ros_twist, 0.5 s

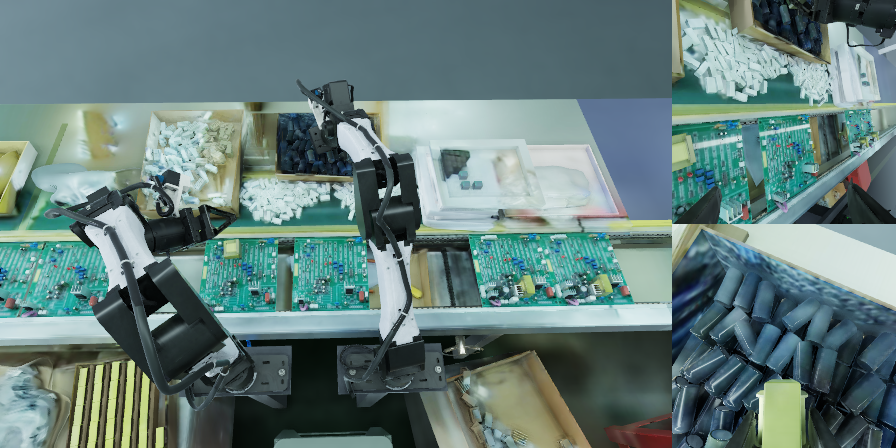R 568 -15 80, 54 26 -80, 44 -90 0, 31. L 262 192 184, 49 -67 -56, -13 -69 71, 78. Camera -118 -26 872, 48 -2 -88, -2 -100 1

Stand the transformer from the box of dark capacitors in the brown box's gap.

right_twist: {linear: {x: -0.137, y: 0.146, z: 0.064}, angular: {x: 0.28, y: -0.28, z: 0.90}}
right_gripper: {position: 0.000}
left_twist: {linear: {x: 0.000, y: 0.000, z: 0.000}, angular: {x: 0.00, y: 0.00, z: 0.00}}
left_gripper: {position: 0.077}
